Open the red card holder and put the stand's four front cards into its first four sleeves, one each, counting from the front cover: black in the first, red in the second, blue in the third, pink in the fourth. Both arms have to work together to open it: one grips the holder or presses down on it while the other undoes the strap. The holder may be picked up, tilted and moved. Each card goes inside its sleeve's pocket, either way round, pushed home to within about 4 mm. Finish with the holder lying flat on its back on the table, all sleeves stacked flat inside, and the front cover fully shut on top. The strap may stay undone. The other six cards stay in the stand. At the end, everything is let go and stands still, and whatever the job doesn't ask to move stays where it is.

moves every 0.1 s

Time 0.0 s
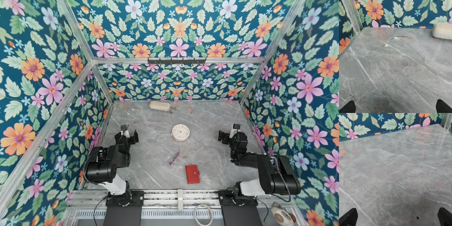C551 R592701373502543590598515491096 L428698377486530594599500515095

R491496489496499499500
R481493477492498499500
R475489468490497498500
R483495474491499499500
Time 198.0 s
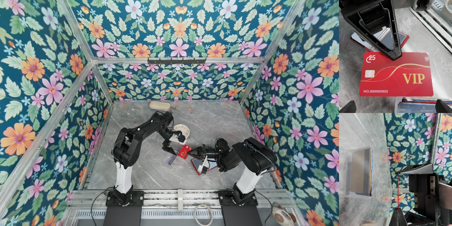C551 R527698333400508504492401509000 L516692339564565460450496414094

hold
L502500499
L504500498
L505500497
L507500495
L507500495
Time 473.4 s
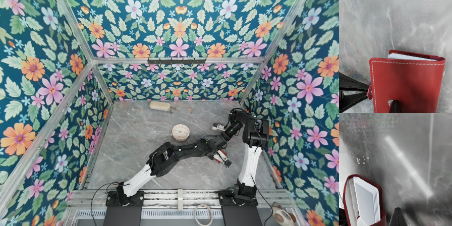C551 R583719362444575464555566551000 L580715341554580524443557441000

R492485496495504507500 L498504497
R492485497495505506500 L498504497
R492485497495505506500 L498504497
R492486497496505506500 L498503498
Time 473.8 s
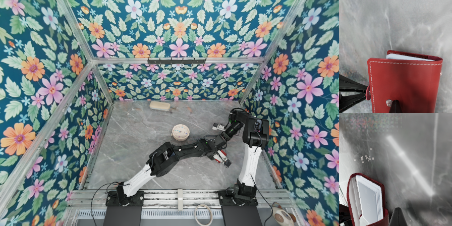C551 R583718361443573462555568549000 L579715340554581523442556441000

R492488499497504506500 L499503498
R493491499498503505500 L499503499
R495494501499502503500 L499502499
R497497501 L499502499
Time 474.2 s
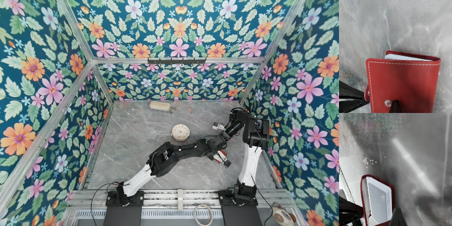C551 R582715361439569462553572546000 L579715340554581523442556440000

L499502499
L499502500
L499502500
L499502500
L499502500
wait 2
L499502499
L500505501
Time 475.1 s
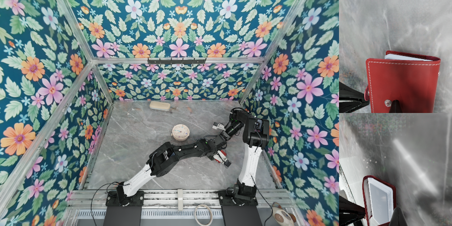C551 R581715361438569462553572545000 L579715340554581523442556441000

L501508501
L502510502
L503507503
L504504503
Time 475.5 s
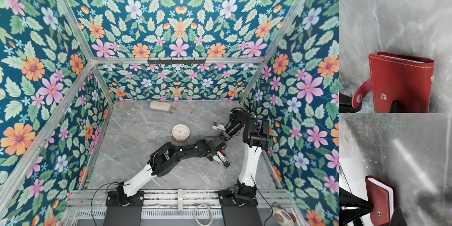C551 R581715361438569462553572545000 L579719340552582522441554440000

L505500504
L505501504
L506502504
L505502504
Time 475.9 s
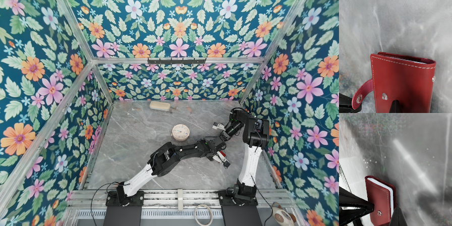C551 R581715361438569462553572545000 L579719340553582522441554440000

L505502503
L504502503
L504502503
L504502503
L504502503
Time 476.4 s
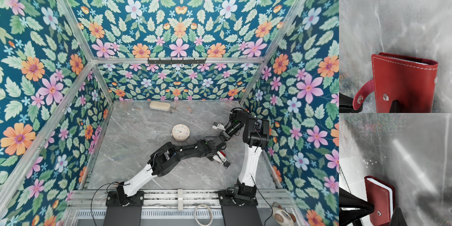C551 R581715361438569462553572545000 L579719340553582522441555440000

L503502502
L502502502
L500502501
hold
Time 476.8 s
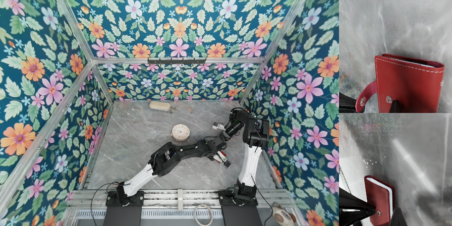C551 R582715361439569462553572545000 L580719341554581523442556441000

L499502500
L499502500
L499502500
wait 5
R502489502503501497500 L495487495
R505480504506502495500 L490473491
R506473505509502493530 L484461486498500502530
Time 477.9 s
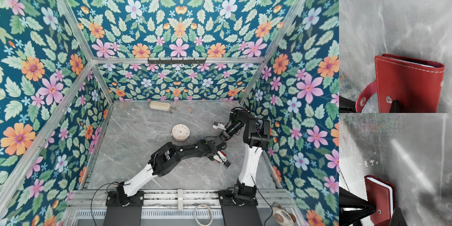C551 R582713362440572465555569547005 L580719341554581523442556441004

R506471505511502492530 L477450480497500503530
R505476502510502493521 L474444476496500503521
R504487499505502495500 L478451479496500502500
R503492499504502496531 L484449482497500499531
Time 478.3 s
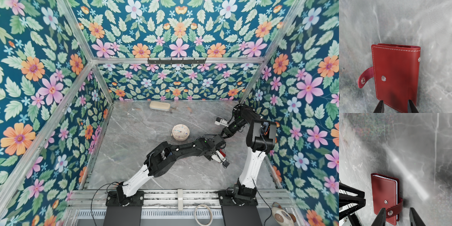C551 R583705364445579474560560553036 L574712338549585520439550438036

R503494500503502496531 L488450483497500498531
R503493500504501496516 L489450483498500498517
R502491500505501496500 L491449483498500497500
R502492500504501497500 L494449485499500495500
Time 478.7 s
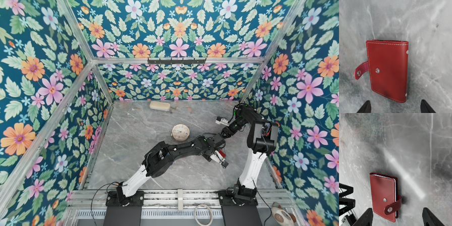C551 R584703364447582477563556555060 L570709335545588517437545436059

R501494499503501497500 L497449485500501494500
R501496499503501498500 L498449486501501494500
R501496499503501498500 L498450486501501494500
R502495499503501498500 L498451486500501494500
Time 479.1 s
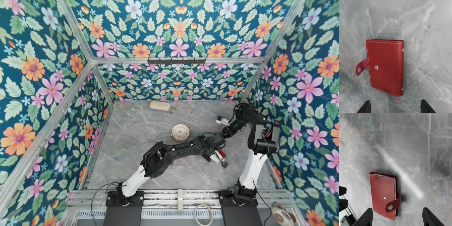C551 R584702364449583479564553555060 L568707334544588516436543436059

R501495500503501498500 L499450487500501493500
R501497500 L501452489501500493500
L503452491502500492500
L504454492502500492500
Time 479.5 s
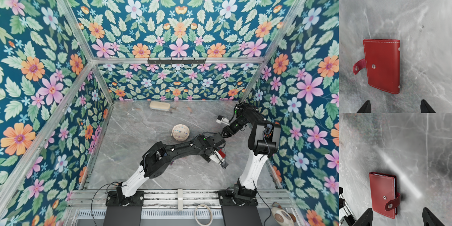C551 R585701364449584480565552556060 L567706333543589515436541435059

L504454492502501492500
L504454492502501491500
L505453492502501491500
L505456493502500492500
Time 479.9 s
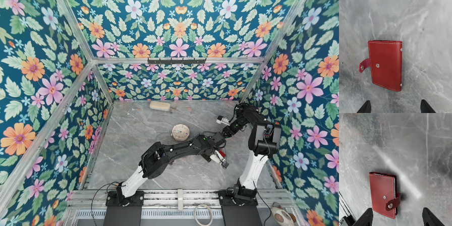C551 R585701364450584481565551556060 L568701332545588515437544436059

L504466496502500493500
L502481498501500496500
L499496500
L498505501
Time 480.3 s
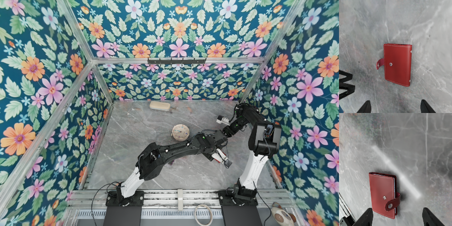C551 R585701364450585482565551556060 L569693331550585516439548437059

L498506501
L499506501
L499506501
L499506501
L499506501
L499506501
L499506501
L499505500
L499505500
L500504500
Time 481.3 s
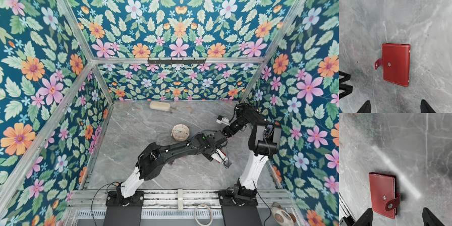C551 R585701364450585482565551556060 L568694330550585516439547437059

L501502500
hold
hold
hold
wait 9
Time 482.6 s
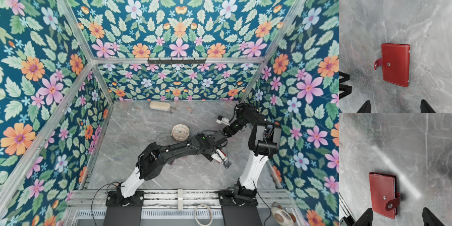C551 R585701364450585482565551556060 L568694330550585516439547437059

done
